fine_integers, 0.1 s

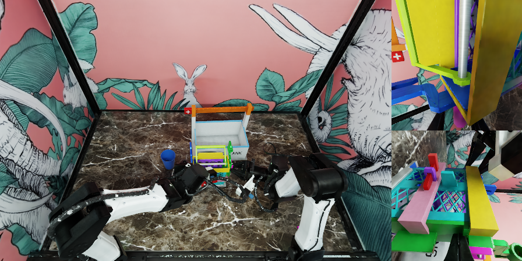R 323 -102 116, 27 96 -5, -1 5 100, 0. L 311 79 147, 87 2 -48, -48 -3 -87, 29. Camera -136 48 887, 64 -1 -76, 0 -100 1
32297,-10155,11565,2714,21218,20119,0,31110,7933,14696,-16055,15368,-9293,2949

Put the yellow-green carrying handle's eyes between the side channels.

32685,-10549,11288,3223,21298,19945,0,30907,8502,14167,-15996,15373,-8904,3016
